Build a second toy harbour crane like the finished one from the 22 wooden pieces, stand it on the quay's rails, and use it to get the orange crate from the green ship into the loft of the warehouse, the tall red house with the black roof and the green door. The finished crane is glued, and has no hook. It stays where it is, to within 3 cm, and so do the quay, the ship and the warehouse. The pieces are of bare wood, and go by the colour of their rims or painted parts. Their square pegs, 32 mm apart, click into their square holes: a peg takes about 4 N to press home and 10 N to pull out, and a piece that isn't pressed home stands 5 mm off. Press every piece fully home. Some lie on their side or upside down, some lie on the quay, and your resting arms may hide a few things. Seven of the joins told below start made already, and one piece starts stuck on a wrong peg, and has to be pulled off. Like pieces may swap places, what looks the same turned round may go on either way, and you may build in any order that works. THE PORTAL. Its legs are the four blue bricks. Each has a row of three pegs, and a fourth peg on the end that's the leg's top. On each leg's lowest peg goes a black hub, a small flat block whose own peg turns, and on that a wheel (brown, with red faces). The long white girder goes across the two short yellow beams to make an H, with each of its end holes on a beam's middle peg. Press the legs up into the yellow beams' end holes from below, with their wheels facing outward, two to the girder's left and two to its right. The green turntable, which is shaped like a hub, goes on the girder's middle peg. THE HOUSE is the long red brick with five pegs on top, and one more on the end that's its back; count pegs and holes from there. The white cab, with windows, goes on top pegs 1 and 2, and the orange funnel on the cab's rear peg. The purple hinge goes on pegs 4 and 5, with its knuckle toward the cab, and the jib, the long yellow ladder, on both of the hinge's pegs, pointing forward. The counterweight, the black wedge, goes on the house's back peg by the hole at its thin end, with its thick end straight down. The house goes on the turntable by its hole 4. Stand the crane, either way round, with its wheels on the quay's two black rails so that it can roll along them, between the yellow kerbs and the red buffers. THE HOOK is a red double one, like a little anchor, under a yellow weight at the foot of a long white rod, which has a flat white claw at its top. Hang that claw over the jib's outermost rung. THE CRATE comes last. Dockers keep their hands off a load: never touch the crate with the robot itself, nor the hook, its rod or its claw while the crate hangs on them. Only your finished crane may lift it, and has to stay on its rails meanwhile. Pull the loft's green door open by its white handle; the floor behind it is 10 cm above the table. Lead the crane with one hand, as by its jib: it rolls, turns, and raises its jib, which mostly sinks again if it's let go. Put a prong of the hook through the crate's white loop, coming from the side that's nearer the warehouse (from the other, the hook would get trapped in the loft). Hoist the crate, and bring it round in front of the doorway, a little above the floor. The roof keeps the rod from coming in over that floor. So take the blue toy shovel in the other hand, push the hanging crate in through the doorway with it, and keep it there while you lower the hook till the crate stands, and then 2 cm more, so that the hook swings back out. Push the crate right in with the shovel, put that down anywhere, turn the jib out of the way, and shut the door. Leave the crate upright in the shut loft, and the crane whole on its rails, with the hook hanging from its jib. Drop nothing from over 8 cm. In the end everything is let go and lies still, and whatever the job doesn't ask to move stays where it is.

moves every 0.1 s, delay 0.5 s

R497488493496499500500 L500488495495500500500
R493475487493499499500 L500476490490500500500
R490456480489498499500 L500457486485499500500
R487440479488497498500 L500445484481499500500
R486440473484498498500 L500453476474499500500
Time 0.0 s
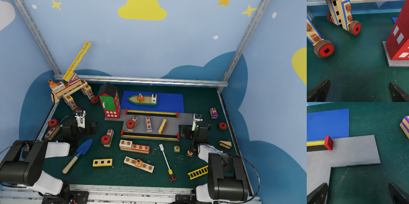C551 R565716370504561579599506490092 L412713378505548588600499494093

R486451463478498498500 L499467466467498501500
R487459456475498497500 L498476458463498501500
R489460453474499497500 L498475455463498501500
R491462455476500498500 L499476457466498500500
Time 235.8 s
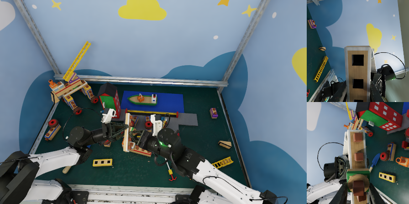C551 R484658328419527552542589519031 L480658338595476520481405477031

R501516507498504496490 L501497496502502499490
R499515507498504496490 L501498497
R496514506498504496490 L501498498501501500490
R497514507499504496490 L501498498
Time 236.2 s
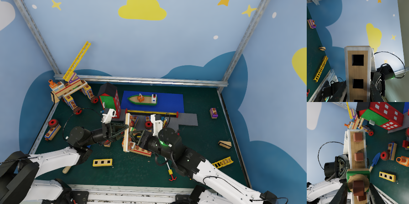C551 R484658328418527551541589519031 L481658338595476519481405477031

R498510505499503498490 L501500499
R499506503 L501501500500500500490
R499505501 L501501501
R500505501499501499490 L501502502499499500490
R499507502 L501502502
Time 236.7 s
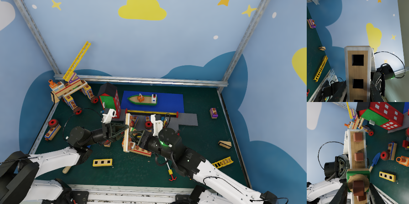C551 R485658328418527551541589519031 L481658337595476519481405477031

R499507502 L501502502
R499507502 L501502502
R499507502 L501502502
R499507502 L501502502
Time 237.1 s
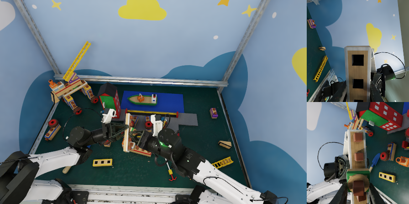C551 R484658328419527552541589519031 L481658338595476519481405477031

R499507502 L501502502
R499507502 L500502502
R499507502 L501502502
R499507502 L501502502
R499507502 L501502502
R499507502 L501502502
R499507502 L501502502
R499507502 L501502502
R501508503498502498490 L501501501500500500490
R503510504498502497490 L501500499
R504511505498503497490 L501499498501501500490
R506512507498503497490 L501498497
R506513507498503496490 L501497497502502499490
R507515508497504496490 L501497496502502499490
R507515508498504496490 L501497496
R508516509498504496490 L501497496
R508516509498505496490 L501497496
R509516509498505495490 L501497496
R505516509498505495490 L501497497
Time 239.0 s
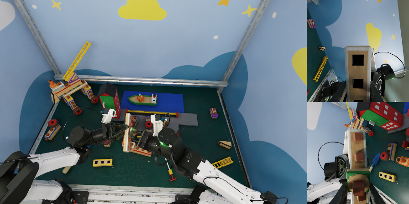C551 R485658328418526551541589519031 L481658337595476519481405477031

R502516509498505495490 L501497497
R500515508498505496490 L501498498
R498514506498505496490 L501499499501501500490
R499514508498505496490
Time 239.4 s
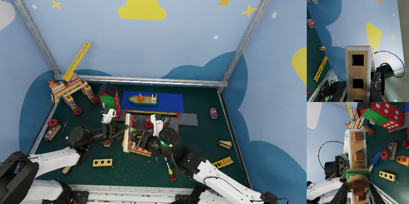C551 R485658328418526550540589520031 L481657337595476519481405477031

R499511506499504497490 L501500500500500500490
R499508504499503498490 L501501502
R500506503499503499490 L500502503499499500490
R501506502 L500503503
R500507503498502498490 L500503503
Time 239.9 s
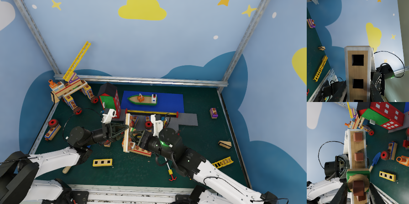C551 R485658328418526551541589520031 L481657337595476519481405477031

R500507503498502498490 L500503503
R501507503498502498490 L500503503
R501507503498502498490 L500503503
R500507503498502498490 L500503503
